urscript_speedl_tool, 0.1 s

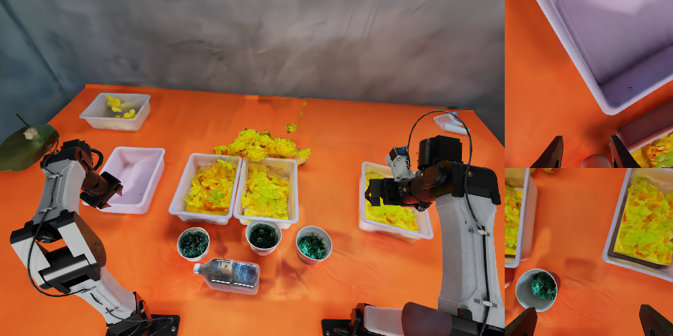R 379 517 364, 0 88 48, 100 1 -1, 92. L -445 655 431, -1 97 22, 51 -19 84, 43. Camera 834, 2 75 66, 100 -3 0

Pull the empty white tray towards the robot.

speedl(in_tool([0.000, 0.000, 0.000, 0.00, 0.00, 0.00]), a=5) # right
rq_move(0) # right
speedl(in_tool([0.068, -0.007, 0.080, 0.10, -0.12, -0.63]), a=5) # left
rq_move(138) # left
